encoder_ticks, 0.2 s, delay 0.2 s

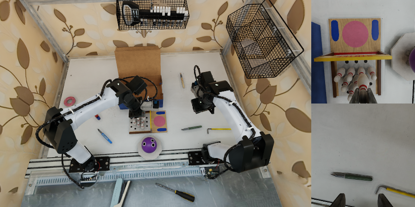R joints 10 70 61 -71 -1 -5, 221 -266 144, 17 5 -98, 25 -97 0, 40. L joints -47 95 79 -61 16 43, 206 18 139, -5 -34 -94, -100 4 4, 11. Camera -141 -33 889, 48 -2 -88, -6 -100 -1
2159,2841,2742,1242,2041,1996,40,1514,3129,2952,1352,2225,2538,11

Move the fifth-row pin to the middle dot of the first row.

2159,2841,2742,1242,2041,1996,40,1501,3154,2927,1429,2216,2504,4
